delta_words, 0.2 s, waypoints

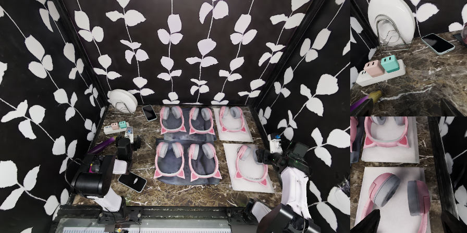R 480 733 370, 6 73 68, 100 -4 -5, 80. L -261 799 502, -16 35 92, 97 24 8, 91. Camera 897, 1 77 64, 100 -2 0

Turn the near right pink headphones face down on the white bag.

R right 5 down 12 near 12 tipnear 5 ccw 4 close 1
